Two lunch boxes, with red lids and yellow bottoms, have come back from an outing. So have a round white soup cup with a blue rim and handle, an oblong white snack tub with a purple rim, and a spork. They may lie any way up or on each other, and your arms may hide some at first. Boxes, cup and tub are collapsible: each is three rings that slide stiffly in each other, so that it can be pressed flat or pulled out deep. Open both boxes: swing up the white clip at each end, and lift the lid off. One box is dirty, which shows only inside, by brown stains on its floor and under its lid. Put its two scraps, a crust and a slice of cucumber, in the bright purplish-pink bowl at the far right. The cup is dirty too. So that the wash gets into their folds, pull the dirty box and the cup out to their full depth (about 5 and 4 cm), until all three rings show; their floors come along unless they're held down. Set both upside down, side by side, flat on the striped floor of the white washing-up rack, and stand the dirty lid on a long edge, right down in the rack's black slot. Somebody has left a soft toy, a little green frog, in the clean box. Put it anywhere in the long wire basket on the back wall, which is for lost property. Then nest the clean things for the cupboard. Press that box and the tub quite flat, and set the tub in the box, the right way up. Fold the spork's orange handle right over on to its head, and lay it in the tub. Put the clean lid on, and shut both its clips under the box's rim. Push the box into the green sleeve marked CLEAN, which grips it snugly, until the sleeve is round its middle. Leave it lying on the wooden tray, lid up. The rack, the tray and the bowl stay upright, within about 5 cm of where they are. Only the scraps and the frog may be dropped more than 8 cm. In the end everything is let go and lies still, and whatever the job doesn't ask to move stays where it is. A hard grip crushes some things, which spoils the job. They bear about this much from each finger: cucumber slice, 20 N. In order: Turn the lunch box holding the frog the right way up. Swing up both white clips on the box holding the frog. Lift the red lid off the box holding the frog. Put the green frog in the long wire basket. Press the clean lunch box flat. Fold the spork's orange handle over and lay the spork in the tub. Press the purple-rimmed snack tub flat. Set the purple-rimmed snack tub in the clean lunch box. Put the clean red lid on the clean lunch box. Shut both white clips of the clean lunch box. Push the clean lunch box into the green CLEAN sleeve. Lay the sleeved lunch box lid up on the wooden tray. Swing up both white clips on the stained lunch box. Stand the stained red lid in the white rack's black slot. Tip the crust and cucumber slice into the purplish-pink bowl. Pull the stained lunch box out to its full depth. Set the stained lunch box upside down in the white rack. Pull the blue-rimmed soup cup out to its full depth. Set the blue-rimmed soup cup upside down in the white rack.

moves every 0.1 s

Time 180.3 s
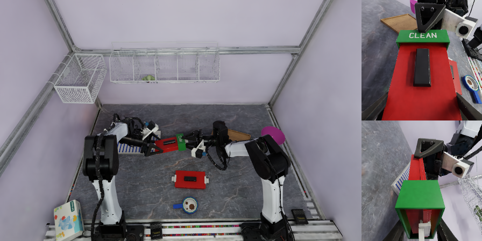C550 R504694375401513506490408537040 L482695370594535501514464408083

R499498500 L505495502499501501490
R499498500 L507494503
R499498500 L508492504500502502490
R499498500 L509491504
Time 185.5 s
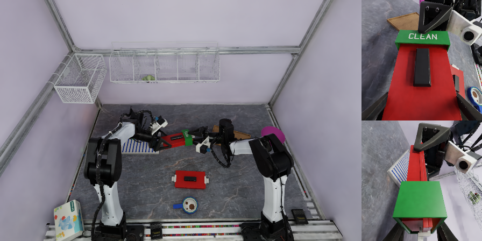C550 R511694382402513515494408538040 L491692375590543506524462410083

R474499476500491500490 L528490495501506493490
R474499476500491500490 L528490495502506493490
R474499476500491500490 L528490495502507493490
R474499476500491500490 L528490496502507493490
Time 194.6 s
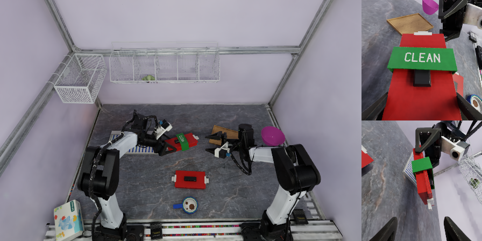C550 R533691370404518521497417556061 L498692370589545513530468410083

R541494488464536495500 L556540508529519505490
R542503486460536495500 L564554504529521507490
R544511483457537495500 L554558505525517507490
R545513481456537495500 L543554510523513506490
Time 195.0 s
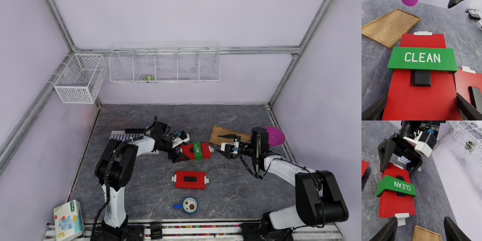C550 R546685366416531544517438576061 L516707366589546501508488401083

R545514478457536495500 L526540513517507504490
R545516476457536495500 L513530514512502503490
R545514475458536495500 L506520513509500502490
R545507476460536494500 L504516511507499502490
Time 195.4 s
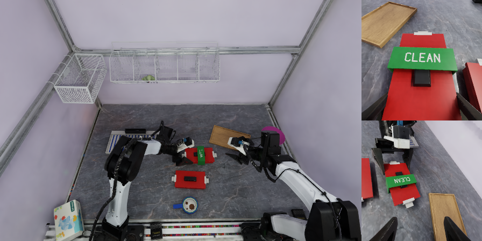C550 R558685360435553554543467584061 L520716367588547500502497400083

R545500479464536495500 L504515508504499502490
R545497481466535495500 L503513507503498502490
R546497481466536495500 L503511506502498502490
R547495481466536495500 L503511506502498502490
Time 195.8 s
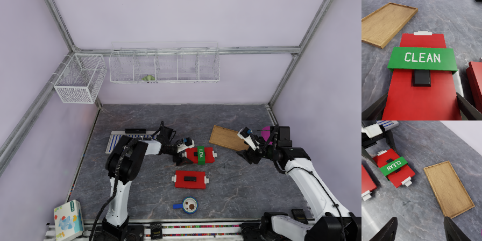C550 R571680357455571554568488572061 L520716368589547501502499400083

R534500483474527496500 L502511505502498503490
R521507485482517497500 L502511504501498503490
R509512486489508498500 L501510504501498503490
R505508491494505499500 L501507503
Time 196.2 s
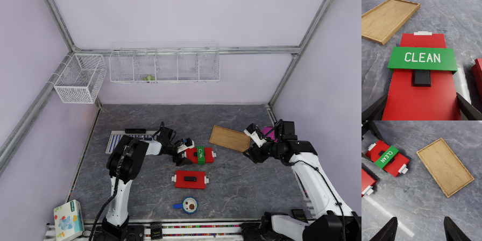C550 R576680354465581548579498561061 L520719369587548503504500400083

R504504496497503499500 L501502502
R503503497498503499500
R503502498
R502501499
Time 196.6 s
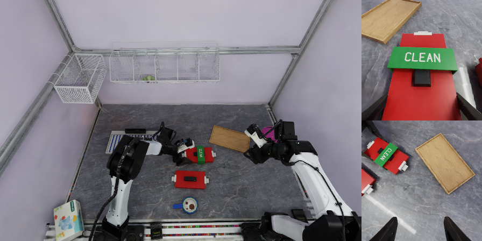C550 R577680353467582546581499559061 L520719370587549504504501400083

hold
hold
hold
hold
L501500499499500500514
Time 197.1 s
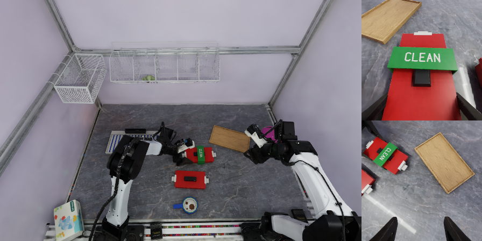C550 R577680353468582546581499558061 L520719370587549504504501400083

L501500499499500500513
L500500499499501500512
L499502498
L497503497
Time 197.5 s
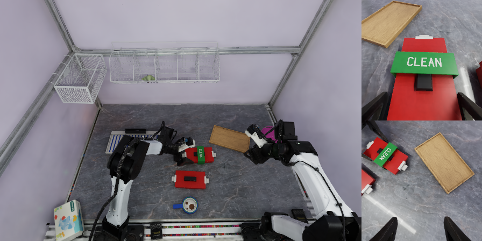C550 R577680353468582547581499558061 L521718370588548504504502400094

L497505496
R501500501500501499500 L497505497
R503500503500503499500 L498504498
R484507508495512498516 L497504497
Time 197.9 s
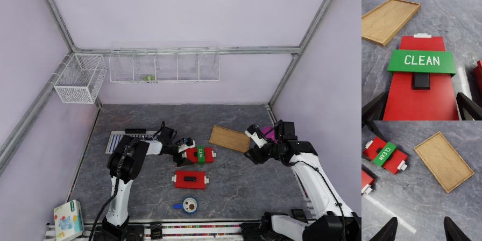C550 R578681353469583547583499556064 L521719369587549503504500400094

R463514514491520497516 L497505495498501501500
R443520517486524497509 L485490494
R441522521485529496500 L473475494497500502500
R445516526486533495500 L456463493497492504500
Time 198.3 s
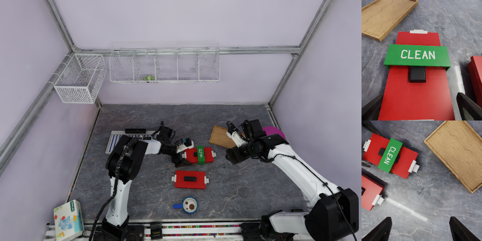C550 R558689355479592534589504545076 L517717368586550501504496400094

R444513526488534494500 L444453493498484507500
R443514522487533493500 L437457484497477510500
R444517517485532492500 L433468480493472514500
R447518516486528494500 L430478477490469516500
